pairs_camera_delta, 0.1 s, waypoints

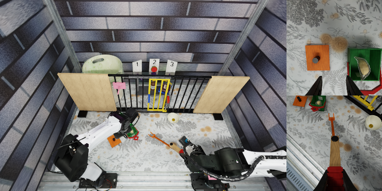R 195 282 674, -40 11 91, 75 -53 39, 23. L -138 226 845, -21 43 88, 84 -38 39, 40. Camera 886, 1 -64 -77

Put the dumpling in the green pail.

R: position x=+0 y=+1 z=+0 rotation rx=-0.1 ry=+0.4 rz=-0.4 grip=-23 | L: position x=+44 y=-10 z=+12 rotation rx=-4.1 ry=+3.2 rz=-3.4 grip=+1
